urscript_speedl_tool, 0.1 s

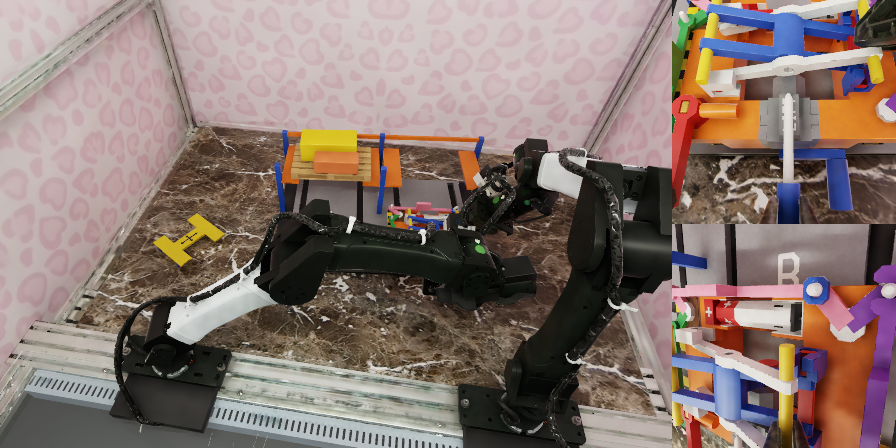R 272 650 588, -51 81 28, 84 54 -2, 7. L 210 661 481, 4 70 71, 100 0 -7, 12. Camera 746, 0 74 67, 100 0 0

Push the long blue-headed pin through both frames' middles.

speedl(in_tool([0.000, 0.000, 0.000, 0.00, 0.00, 0.00]), a=5) # right
rq_move(246) # right
speedl(in_tool([0.013, -0.003, 0.016, 0.00, 0.00, 0.00]), a=5) # left
rq_move(255) # left
